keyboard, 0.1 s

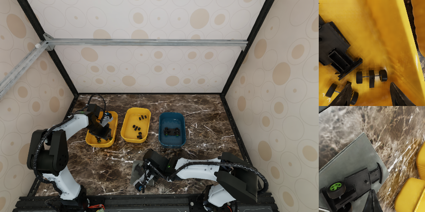R -68 819 265, -58 79 21, -63 -59 50, 0. L -310 821 467, 17 97 17, 92 -9 -38, 57. Camera 866, 1 76 65, 100 -2 0

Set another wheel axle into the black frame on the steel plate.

L> f3
